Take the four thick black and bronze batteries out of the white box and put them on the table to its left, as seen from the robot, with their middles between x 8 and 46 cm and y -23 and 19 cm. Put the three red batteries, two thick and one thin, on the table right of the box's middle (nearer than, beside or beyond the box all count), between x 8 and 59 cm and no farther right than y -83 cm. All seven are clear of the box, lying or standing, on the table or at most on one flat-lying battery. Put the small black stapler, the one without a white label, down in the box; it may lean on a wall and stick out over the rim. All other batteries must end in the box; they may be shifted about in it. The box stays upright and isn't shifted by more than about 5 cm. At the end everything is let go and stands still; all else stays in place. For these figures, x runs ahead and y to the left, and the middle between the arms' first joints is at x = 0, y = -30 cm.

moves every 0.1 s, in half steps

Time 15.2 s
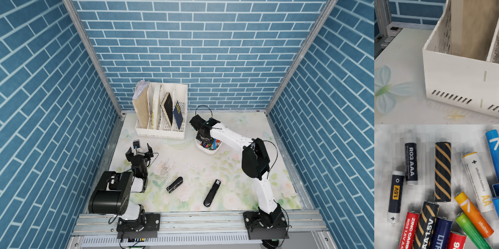C550 R531702387516591539593500464023 L433693372473519594596505527091

R506522499492504497500
R508516499494504497500
R508514501496504497500
R510510501496504497500
R508510501496504497500
R508510501497504495500
R508510499497504495500
R508510499497504495500
R508510499497504495500
R508510499497504495500
R508510499497504495500
R508510499497504495500
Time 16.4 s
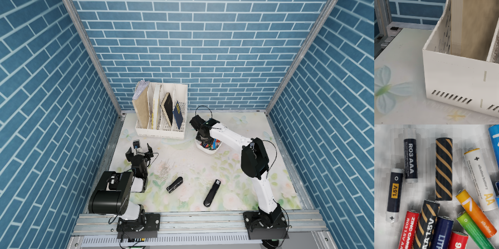C550 R531703387515591537593500463023 L433693372473519594596505527091

R508510499497504495500
R508510499497504495500
R508506499
R506500499
R506498501
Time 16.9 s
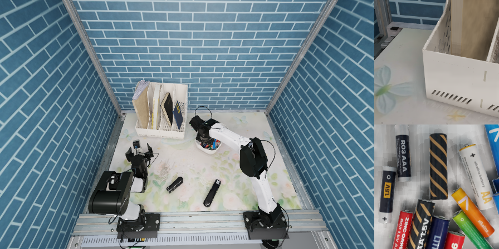C550 R531705386517592535592498462023 L433693372473519594596505527091

R504496503
R504496503
R504498503
R504498501
R506500501
R504500501
R506500501
R504500501
R504500501
R505502507
R507506511502498498500
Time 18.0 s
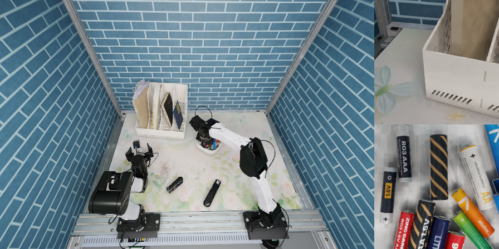C550 R531705387517592535592498462023 L433693372473519594596505527091

R508510515
R506510517
R504512515
R504514515
R502512516
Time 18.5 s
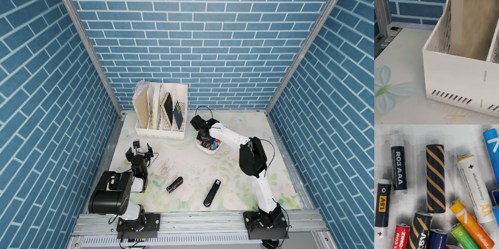C550 R533707389517592535592497461023 L433693372473519594596505527091

R503510521
R503510521
R501506518
R499506518
R499506518
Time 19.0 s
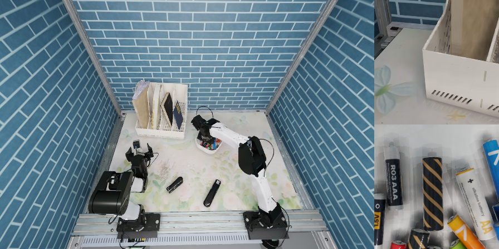C550 R534709391518592535592497461023 L433693372473519594596505527091

R499508520
R501510520
R500506516
R498506516
R497506518
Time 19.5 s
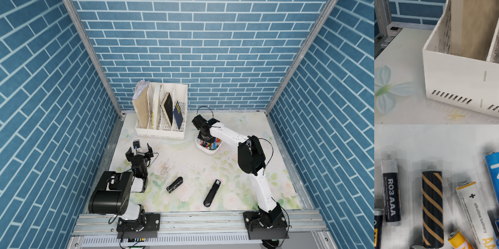C550 R535711393518592535592497461023 L433693372473519594596505527091

R499510520
R501512520504498501500
R500508516
R498508516
R499508518
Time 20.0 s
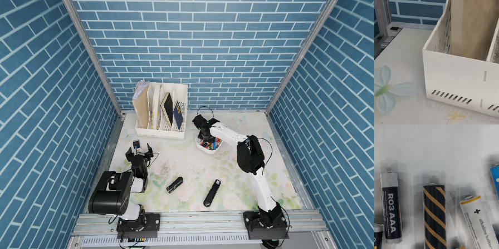C550 R535713395518592536592497460023 L433693372473519594596505527091

R501510520
R503512521
R499506518
R497506518
R497506518
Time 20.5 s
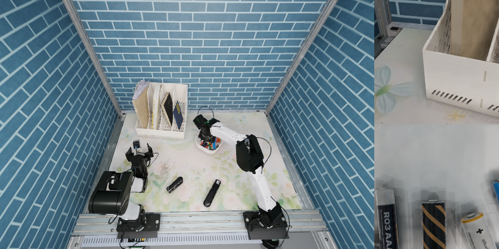C550 R536715397518592536592497460022 L433693372473519594596505527091

R499508520
R501512520
R500508516
R499510510
R497512506500496500500
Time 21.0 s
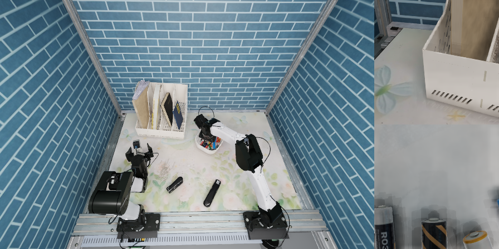C550 R537716399519591536592497460022 L433693372473519594596505527091

R500516502
R502522498498496498500
R503526496
R505526495496498497500
R505528495496498497500
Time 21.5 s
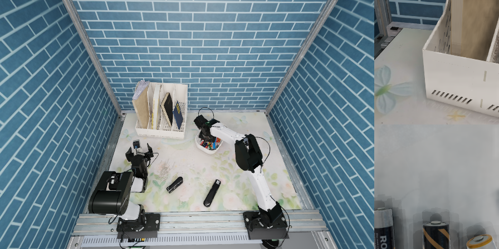C550 R537718399519591536592497460022 L433693372473519594596505527091

R503528496
R502528498
R505532497498498498505
R505534497496498497505
R505532497
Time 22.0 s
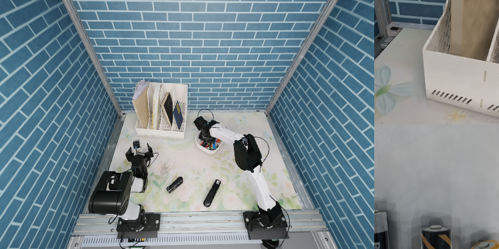C550 R537721399519592536592496460026 L433693372473519594596505527091

R505532497
R503530494
R503530492
R505532491
R508538485498496498500
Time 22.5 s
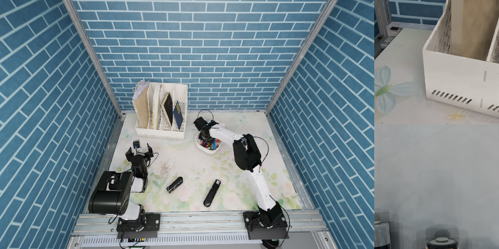C550 R537723400518591538592498460026 L433693372473519594596505527091

R509542481
R511548477492496497500
R500500500500500500500
R500500500
hold
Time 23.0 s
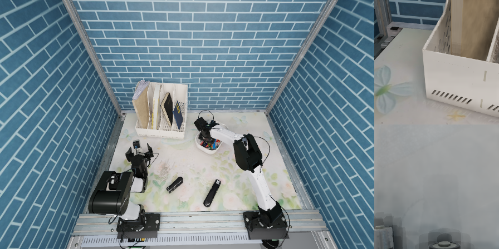C550 R537722401518590540592500460026 L433693372473519594596505527091

hold
R500504498500500500479
R500504500500500500479
R500504500500500500490
R500504500500500500493
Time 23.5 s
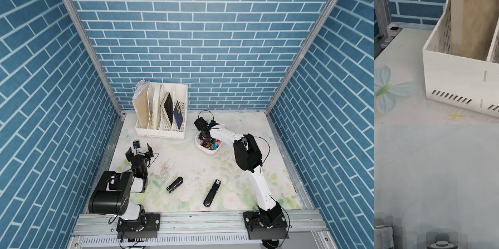C550 R537722401518590540592500460014 L433693372473519594596505527091

R500504500500500500493
R500504500500500500493
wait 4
R493460493502498502490
R486418486504498503490
R483372475
R484328471506498503490
R483340477509498505490
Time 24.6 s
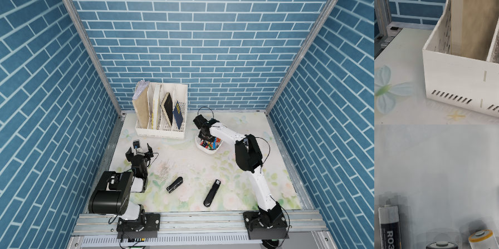C550 R536713399518591538592499460014 L433693372473519594596505527091

R465342461511496506490
R450362442507496505490
R433406434503496505490
R425436433503494505490
R432470438
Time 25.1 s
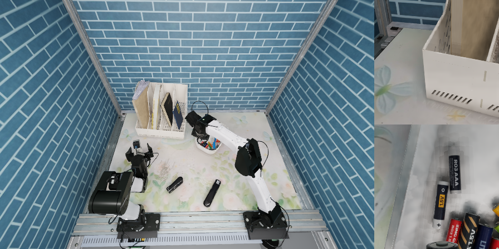C550 R524698392512590542593504464014 L433693372473519594596505527091

R458478456502500502490
R454480465505500505490
R446490466505500505490
R433494460505500505490
R444492468505498505490
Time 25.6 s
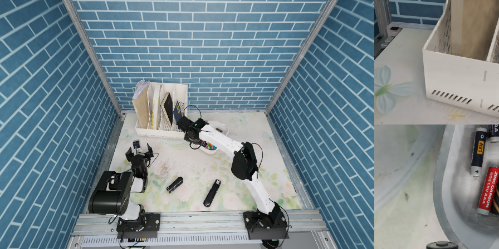C550 R511698382508590542594508466014 L433693372473519594596505527091

R441494463506498503490
R443492464506498503490
R433494462505498505490
R450494469
R450508465504498501490
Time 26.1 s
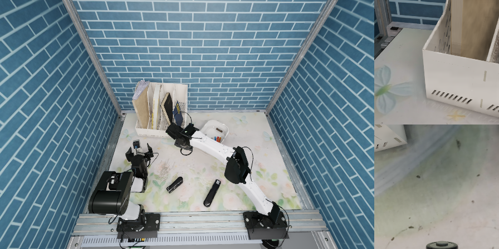C550 R497700375503590543595512470014 L433693372473519594596505527091

R452520467504498501490
R446532466
R455522475506498501490
R468532485504500499490
R483542494503500494490
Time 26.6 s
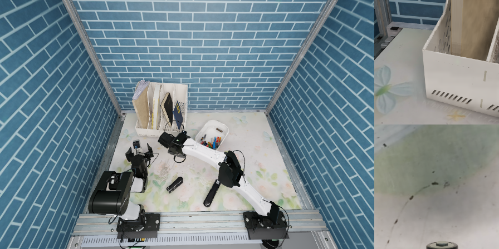C550 R489709368502591541595510472014 L433693372473519594596505527091

R484560498499500492490
R490546501501500492490
R496540501501500494490
R500530502501500494490
R498526502
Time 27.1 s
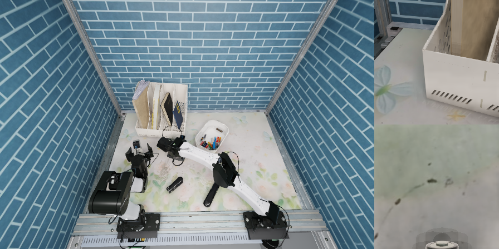C550 R488720369506592539596506471014 L433693372473519594596505527091

R500538502
R500524500504500499514
R500512500502500498511
R503510494500500498509
R507512491
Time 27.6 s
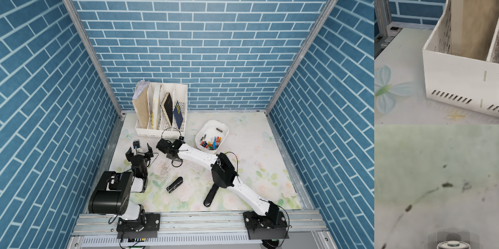C550 R486723370505591542596507472024 L433693372473519594596505527091

R510512489497500495500
R510512489497500495500
R510476489498500498500
R510440489
R517394494507504505500
R520350503516508514500
R551344523518514513540
R544362528517512510540
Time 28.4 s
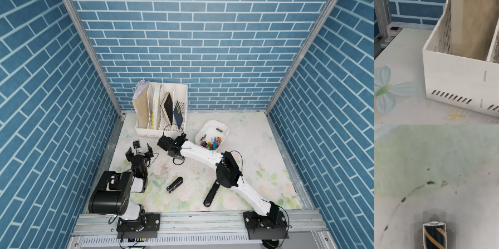C550 R489711369504590543595511469053 L433693372473519594596505527091

R570374550518516504524
R586418552513516496500
R594438550507516491500
R596442548508514489500
R572442534509508491500
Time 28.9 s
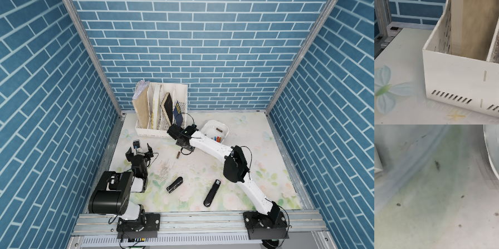C550 R503704381510589544590510458066 L433693372473519594596505527091

R570442532509506491500
R574440535509506491500
R581438542509506491500
R570440534509504493500
R573440539509506493500
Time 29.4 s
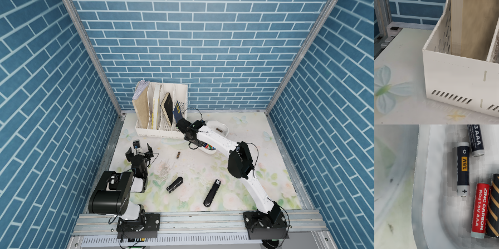C550 R516703388518589543588506452066 L433693372473519594596505527091

R573440539509506491500
R581440544509506491500
R566442534509504491500
R572440536509506491500
R574440537510506489500
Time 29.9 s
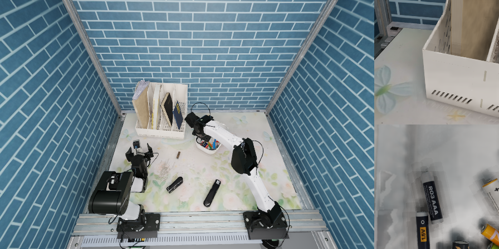C550 R529703396524588541585502447066 L433693372473519594596505527091

R581438542510506489500
R566438536509504491500
R569448538510506489500
R569460540508506489500
R576474545506508487500
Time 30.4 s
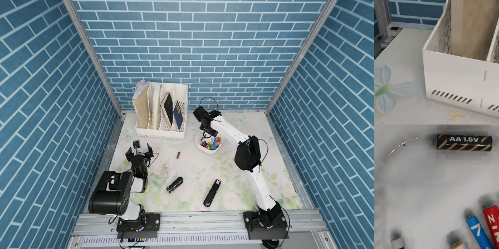C550 R541699404529586542582501442066 L433693372473519594596505527091

R562480535506506487500
R552512530504504486500
R538532519502500488500
R528544518501498490500
R522540519501498492500
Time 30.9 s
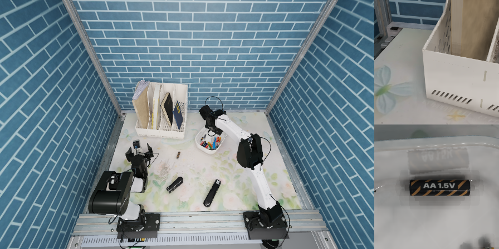C550 R550704409533585541579498439066 L433693372473519594596505527091

R519528523505498495500
R518516519505500495500
R514514512503500494500
R509512509503498494500
R509514507503498492500
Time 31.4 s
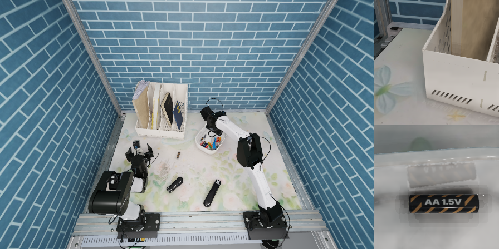C550 R552709412533585542579499439066 L433693372473519594596505527091

R511514506501498492500
R513514506501500492500
R513514506501500492500
R513512506501500492500
R514506504501500492500
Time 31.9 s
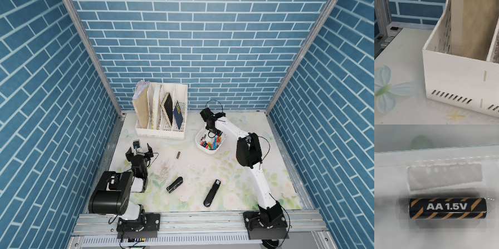C550 R552712413533585542579499439066 L433693372473519594596505527091

R512502502501498492500
R512498500501498492500
R512498500501498492500
R512494500503500494500
R510492501503500494500
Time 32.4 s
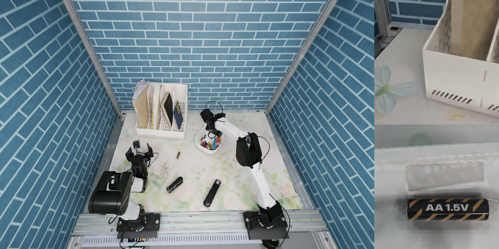C550 R552714413533585541579499439066 L433693372473519594596505527091

R512490500503500494500
R510486501503500494500
R510486501503500494500
R510484501503500494500
R510484501503500494500
R510484501503500494500
R510484501503500494500
R510486501503500494500
R508486501503500494500
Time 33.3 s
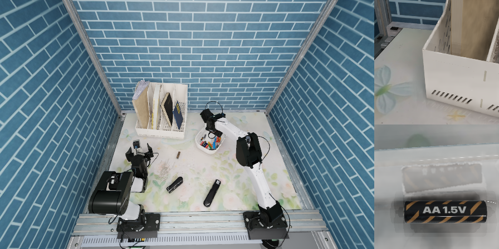C550 R553714413534584542579498439066 L433693372473519594596505527091

R508486501
R506488499
R504488499
R504488499
R504488499
R504488499
R504488499
R504488499
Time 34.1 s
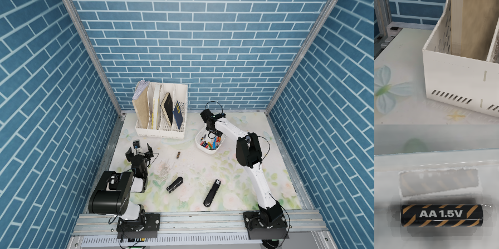C550 R553714413535584542579497439066 L433693372473519594596505527091

R502488500
R500488500
R500486500
R500486500
R503488506
R505488511
R508488517504500503500
R507488521505500505500
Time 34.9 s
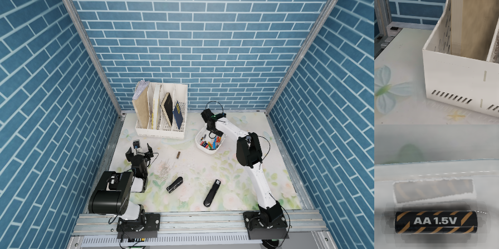C550 R555714413536583542579496439066 L433693372473519594596505527091

R507490523505500505500
R502492527505498507500
R496492526505498507500
R496498526505498507500
R495508522503498506500
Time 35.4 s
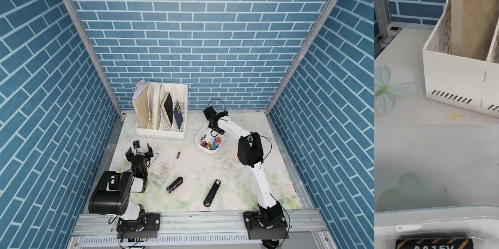C550 R557712417536583544579498438066 L433693372473519594596505527091

R497520520501498506500
R497524520
R497524520
R494526513499498506500
R491526509499498506500
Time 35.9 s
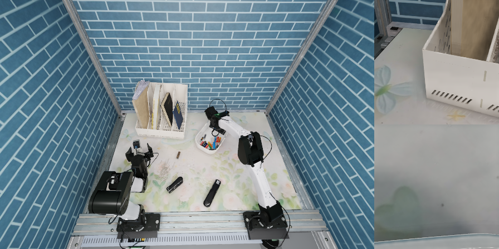C550 R560713418536582544578498438066 L433693372473519594596505527091

R487530504497496506500
R488536500495496503500
R490542497494496503500
R491542495494498503500
R490546497494498503500
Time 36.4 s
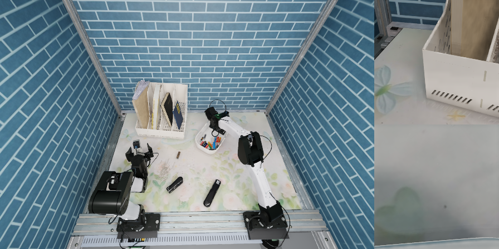C550 R559715419536582544579498438066 L433693372473519594596505527091

R488546498495498505500
R490546499495498505500
R490548497495498505500
R488546498495498505500
R488546498495498505500
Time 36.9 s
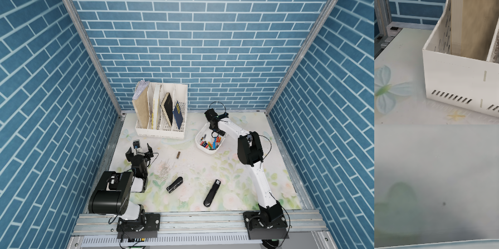C550 R560718418536582544579498438066 L433693372473519594596505527091

R488538500497498506500
R490532499499498506500
R488530498501498506500
R488526498501498508500
R488518500503498508500
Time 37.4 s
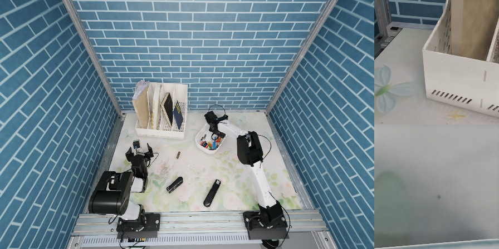C550 R560723418537582543579498438066 L433693372473519594596505527091

R488514502505498509500
R490514499501498508500
R489520494499498508500
R489526492497498508500
R489532490497498508500
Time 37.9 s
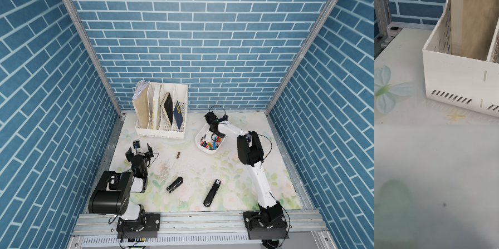C550 R560723419537580547579500438066 L433693372473519594596505527091

R490538488495498507500
R488544486493498509500
R488550482491496509500
R500500500500500500500
hold
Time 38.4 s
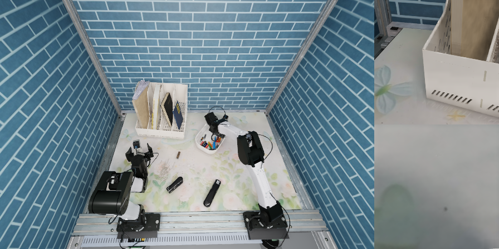C550 R560722419538579549579501438066 L433693372473519594596505527091

hold
hold
R500502500498500500471
R500502500500500500471
R498502502500500502484
